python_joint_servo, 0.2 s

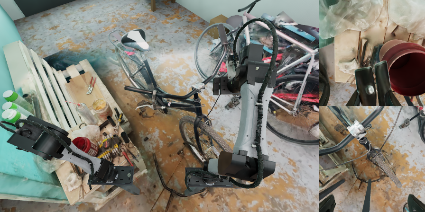R joints -12 78 99 -83 -6 -10, 283 -271 564, 47 0 -89, 0 -100 0, 93. L joints 72 107 57 -35 5 22, 116 531 242, 12 6 -99, 76 -65 5, 36. Camera -139 -25 1111, 53 3 -85, 2 -100 -3
right.servo_j([-0.209, 1.370, 1.725, -1.452, -0.100, -0.180])
right.gripper.move(0.093)
left.servo_j([1.251, 1.863, 0.996, -0.610, 0.089, 0.382])
left.gripper.move(0.036)

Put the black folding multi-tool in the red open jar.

left.servo_j([1.178, 1.755, 0.915, -0.598, 0.088, 0.253])
left.gripper.move(0.000)
